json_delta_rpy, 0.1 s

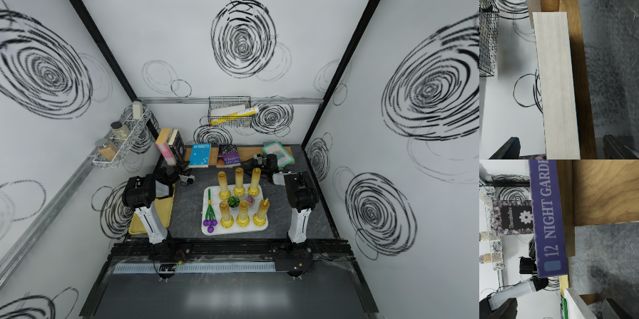R 434 -72 140, 32 92 -21, -7 -20 -98, 73. L 462 281 114, 80 -60 -8, -7 4 -100, 71. Camera -110 -40 885, 63 -1 -78, -1 -100 0

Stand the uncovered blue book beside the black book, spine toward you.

{"right": {"grip": 0.80}, "left": {"position": {"x": 0.6, "y": -0.7, "z": -0.1}, "grip": 0.80}}
